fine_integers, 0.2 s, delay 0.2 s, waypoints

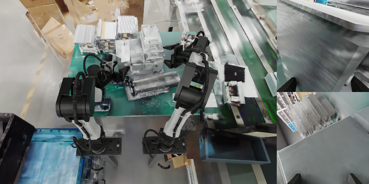R 425 -171 182, 57 72 -40, -51 -7 -86, 67. L 379 49 147, 76 -64 -13, -61 -77 20, 79. Camera -166 -7 833, 49 -3 -87, -3 -100 2
42520,-17056,18248,-17250,9769,-1986,6715,37887,4941,14734,19464,-4909,15895,7862

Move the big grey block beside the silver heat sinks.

42526,-16856,18248,-17116,9588,-1824,6676,37071,4362,14734,19041,-5475,15578,7806
